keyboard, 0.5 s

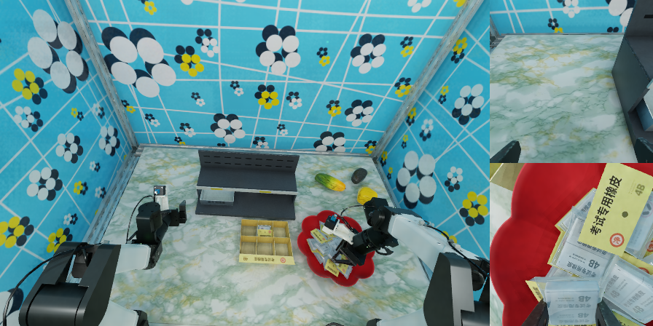R 317 739 278, -45 89 -1, 57 30 76, 37. L -244 715 448, 1 40 92, 100 -1 -1, 93. Camera 797, 2 74 67, 100 -3 0

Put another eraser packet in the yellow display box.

R> a60 r31 w34 i4 q16 l12 x4
